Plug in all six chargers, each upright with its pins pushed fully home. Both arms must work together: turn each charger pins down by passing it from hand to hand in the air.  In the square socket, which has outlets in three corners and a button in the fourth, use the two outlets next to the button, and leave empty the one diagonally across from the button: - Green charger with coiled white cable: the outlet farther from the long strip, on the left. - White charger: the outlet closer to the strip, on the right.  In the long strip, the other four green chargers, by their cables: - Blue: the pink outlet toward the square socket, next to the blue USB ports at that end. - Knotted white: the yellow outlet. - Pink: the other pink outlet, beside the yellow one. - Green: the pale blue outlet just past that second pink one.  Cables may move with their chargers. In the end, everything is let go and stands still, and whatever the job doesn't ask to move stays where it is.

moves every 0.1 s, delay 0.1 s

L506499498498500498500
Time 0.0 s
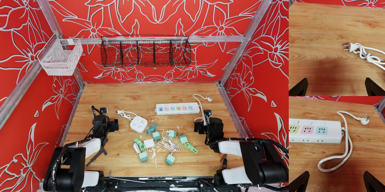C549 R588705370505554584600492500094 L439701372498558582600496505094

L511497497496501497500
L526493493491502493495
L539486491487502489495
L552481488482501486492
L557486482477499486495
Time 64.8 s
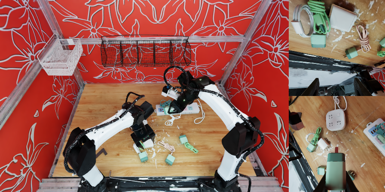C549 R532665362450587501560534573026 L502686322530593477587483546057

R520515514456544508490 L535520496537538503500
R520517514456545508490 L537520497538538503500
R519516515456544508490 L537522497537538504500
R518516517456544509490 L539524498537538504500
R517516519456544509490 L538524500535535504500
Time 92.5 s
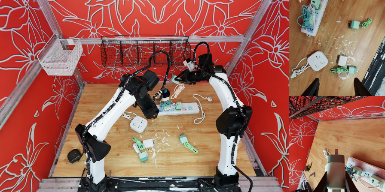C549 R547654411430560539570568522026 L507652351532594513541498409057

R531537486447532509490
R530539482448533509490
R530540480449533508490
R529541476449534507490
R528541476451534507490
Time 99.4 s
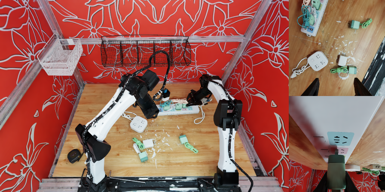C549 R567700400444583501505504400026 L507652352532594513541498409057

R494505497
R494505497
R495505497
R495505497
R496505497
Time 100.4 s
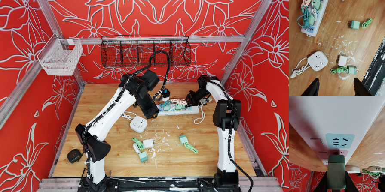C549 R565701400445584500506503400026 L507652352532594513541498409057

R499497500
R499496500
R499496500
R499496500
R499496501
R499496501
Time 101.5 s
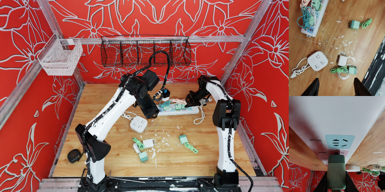C549 R565701399444583499505502400026 L507652352532594513541498409057

R500498501
R501501502
R502503503
R502504503
R502505504
R503507505500500499490
R504509506
R504509505499500499490
R504510505
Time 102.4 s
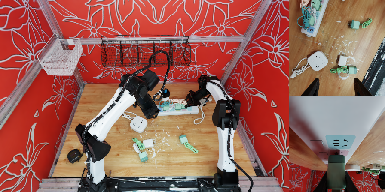C549 R565702400443582498505501400026 L507652352532594513541498409057

R504509504
R504508504
R504507504
R504507504
R504507504
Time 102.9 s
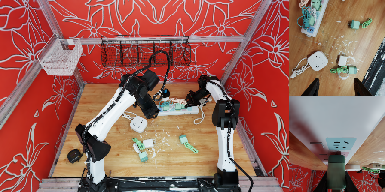C549 R565702400442582497504500400026 L507652352532594513541498409057

R504507504
R504506503
R503503503
R503502503
R503502503
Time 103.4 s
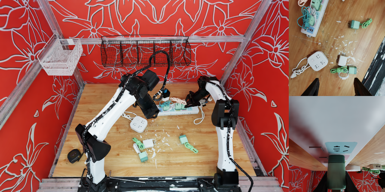C549 R565703400442582496505499400026 L507652352532594513541498409057

R503502503
R502502503
R502502503
R502502503
R503502503
R502501503
R502502502
R502501502
R502501502
R501501502
R501501502
R501501502
R501500501501501499540
R500498501501501499540
R500498499500501499533
R496493490495501502500
R497490485493501504500
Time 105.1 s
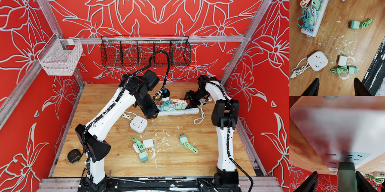C549 R567706404447585503505506400065 L507652352532594513541498409057

R498487483493501505500
R503481483494501505500
R506475483495500506500
R514467483497500506500
R519458484499500506500
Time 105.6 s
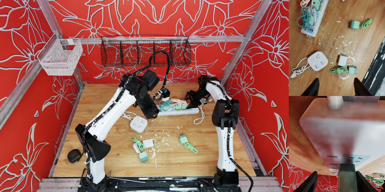C549 R569706405448585503505507400066 L507652352532594513541498409057

R517450479502496504500
R512443473504492503500
R499441459507482498500
R490443448509474494500
R482455435510466490500
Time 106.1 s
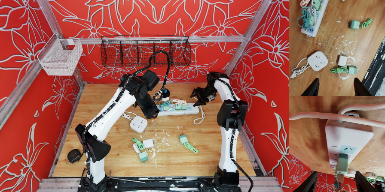C549 R578695402451587508514518403066 L507652352532594513541498409057

R476468430510461487500
R472484430511457486500
R474495435513456485500
R477504438514456485500
R480509442515457485500
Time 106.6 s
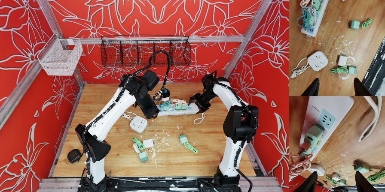C549 R570689379467594502562523425066 L507652352532594513541498409057

R480511444515457485496
R480513446515457486500
R480513447515456485500
R480513447515456485500
R482511450514459486500
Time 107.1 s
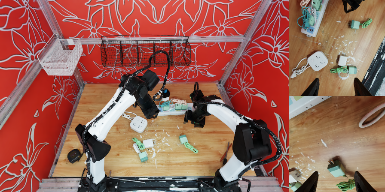C549 R563697357487599508596515476063 L507652352532594513541498409057

R484509453513462486500
R489505464509471489500
R493502472506479492500
R498500483501489496500
R501499486498494498500
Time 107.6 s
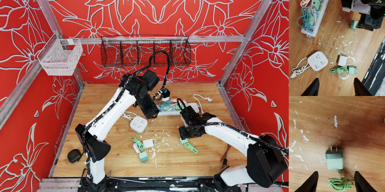C549 R557701344496597522598500519063 L507652352532594513541498409057

R501499487496497499500
R501499485495498500500
R501500484495499501500
R500500484494499501500
R500500484494499501500
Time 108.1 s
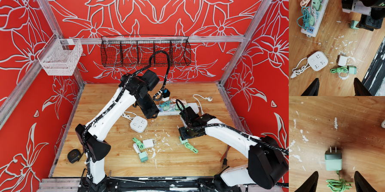C549 R557701344497597524598497522063 L507652352532594513541498409057

R500501486494499500500
R501501490496500500500
R501501494
R500500497
hold
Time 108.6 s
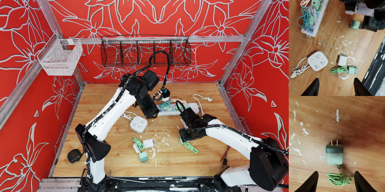C549 R557700341497598520597498523063 L507652352532594513541498409057

hold
hold
hold
R500505502
R499508503
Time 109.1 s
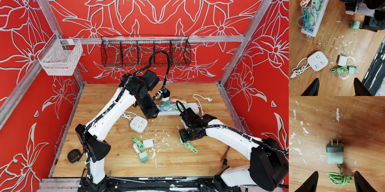C549 R557701340497598520597498523063 L507652352532594513541498409057

R497517507500499500500
R494524511
R493529512501499501495
R493530513502499501495
R494525513503499502500
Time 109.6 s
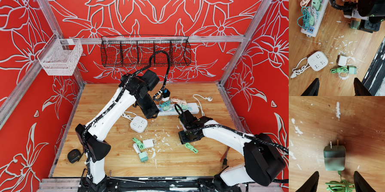C549 R557708340498598517597498523059 L507652352532594513541498409057

R494521514503499502500
R495515513503499502500
R496511511502499501500
R497507509
R498506507
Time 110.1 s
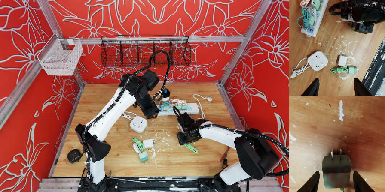C549 R556714342497598519597499523058 L507652352532594513541498409057

R499505506
R500504505
R500504505
R500504504
R500503503
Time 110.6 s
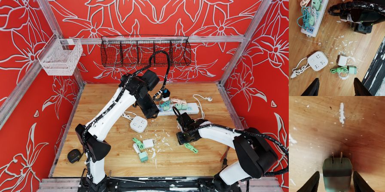C549 R555715343497598519597499523058 L507652352532594513541498409057

R500501503
R500500502
hold
hold
hold
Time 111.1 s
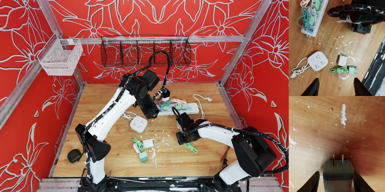C549 R555716343497598519597499524058 L507652352532594513541498409057

R501500501500500500460
R500500500500500500460
R500500500500500500460
R500500500500500500460
R500500500500500500460
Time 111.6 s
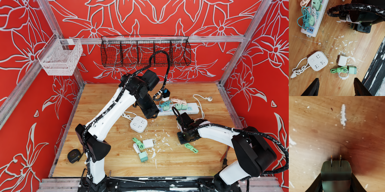C549 R555716343496598519597499524041 L507652352532594513541498409057

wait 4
R500495500 L500502498497497498500
R500489500 L501504497493494496500
R497476500502498501490 L503508492482486491500
R494463500503496503490 L504510488473479486500
R483449500509489507490 L505511484463472483500
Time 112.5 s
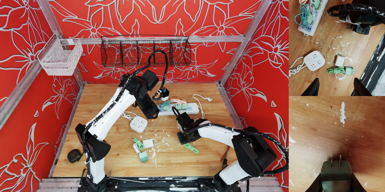C549 R555714343497598518597498525041 L507653351535593508547490412057

R475443498513482511490 L507510481457468480500
R465444493517474514490 L510503480456468480500
R457447491520469517490 L511498480457469480500
R452448491522465519490 L511490483466476483500
R449449493524464520490 L509487485474482486500
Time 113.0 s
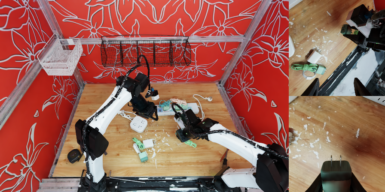C549 R546696342476592532588506548041 L507659347552583482570446453057

R447449493525463521490 L507484488484490489500
R445446493526462522490 L504486489491494492500
R446445493526463522490 L502488491495497494500
R448445493526465522490 L500490491497498495500
R457452494522472519490 L499490492497499495500
